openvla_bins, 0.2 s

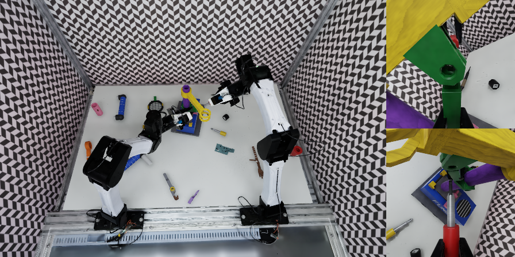R 93 -120 868, -68 28 68, -45 -89 -9, 15. L -11 -80 896, 83 -48 29, 42 87 25, 14. Camera 943, 2 -49 -87

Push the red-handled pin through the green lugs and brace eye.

128 128 129 128 128 128 0 128 128 128 128 128 128 0
